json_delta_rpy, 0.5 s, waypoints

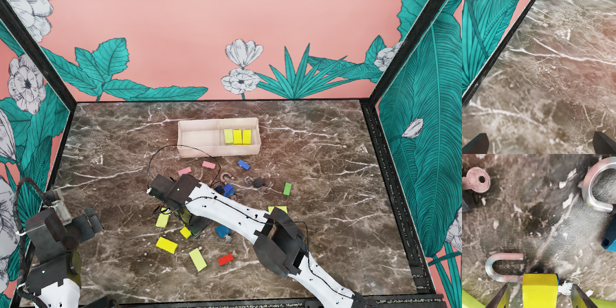R 257 100 33, 0 0 -100, -73 -69 0, 53. L 247 411 139, 68 31 -67, 41 -91 0, 91. Camera -10 3 920, 49 -2 -87, -3 -100 0

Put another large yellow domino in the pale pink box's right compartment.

{"right": {"rotation": {"roll": -0.1, "pitch": 0.0, "yaw": 0.0}, "grip": 0.17}, "left": {"position": {"x": 0.0, "y": -0.1, "z": -0.1}, "rotation": {"roll": 0.0, "pitch": 0.1, "yaw": 0.0}}}
